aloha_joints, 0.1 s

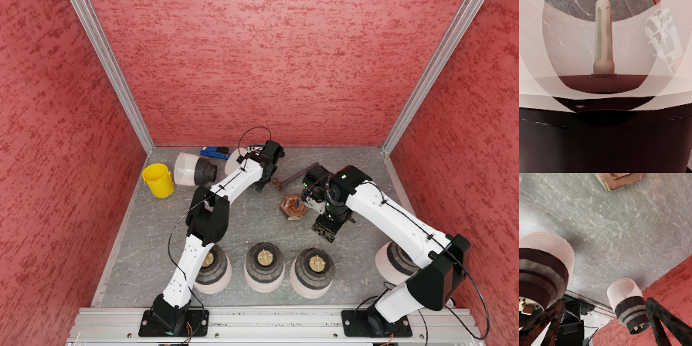R joints 36 91 88 -89 14 -12, 238 -180 190, 10 -22 -97, 73 -65 22, 94. L joints -32 138 125 -52 -17 -83, 506 43 73, 48 3 -88, 73 -57 38, 77. Camera -116 59 882, 62 -1 -78, 0 -100 1
[-0.564, 2.412, 2.179, -0.903, -0.297, -1.443, 0.81, 0.632, 1.597, 1.542, -1.555, 0.249, -0.209, 1.00]

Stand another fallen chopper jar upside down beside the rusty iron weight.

[-0.567, 2.381, 2.193, -0.918, -0.325, -1.443, 0.62, 0.632, 1.596, 1.542, -1.555, 0.249, -0.209, 1.00]
